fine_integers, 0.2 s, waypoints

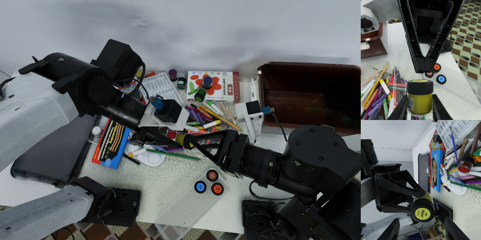R 136 -17 201, 32 89 -34, -5 -35 -94, 59. L 151 32 191, -23 -81 -54, -97 26 2, 32. Camera 50 2 557, 36 8 -93, 8 -100 -5
13579,-1654,20094,-19115,2592,-2801,5919,15143,3181,19142,13688,-17700,7273,3213

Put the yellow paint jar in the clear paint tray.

13678,-1537,20762,-18827,2513,-2902,6040,15156,3181,19137,13695,-17701,7269,2638
